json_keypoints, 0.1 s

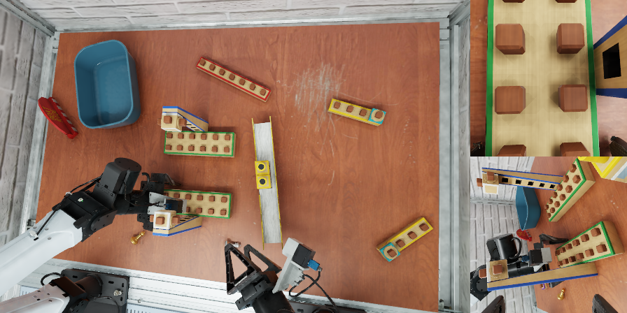R 180 -115 185, 68 61 -41, -21 -37 -90, 68. L 242 94 17, -2 -51 -86, -100 -1 2, 93. Camera 318 -181 696, 9 17 -98, 7 -98 -17
{"right": {"points": [98.5, -188.1, 234.2, 189.4, -98.8, 224.9, 170.8, -131.7, 145.2]}, "left": {"points": [244.3, 155.2, 120.1, 185.9, 93.7, 18.1, 298.9, 94.3, 15.6]}}

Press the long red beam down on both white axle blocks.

{"right": {"points": [134.8, -185.7, 263.6, 214.1, -85.7, 254.6, 206.9, -126.6, 176.0]}, "left": {"points": [245.7, 171.8, 146.8, 188.6, 110.0, 44.1, 302.2, 110.5, 43.5]}}
